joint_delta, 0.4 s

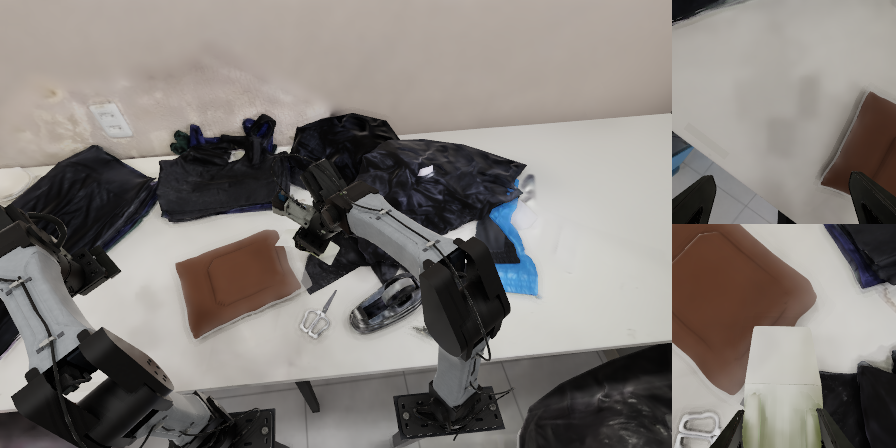R joints 30 104 85 -42 -16 -26, 363 36 150, 26 46 -85, 87 -49 0, 47. L joints 42 88 86 -69 0 1, 251 452 212, 24 21 -95, 66 -75 0, 89. Camera -82 -14 837, 57 -3 -82, -9 -100 -3

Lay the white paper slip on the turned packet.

R557601642448454441489 L500500500500500500501
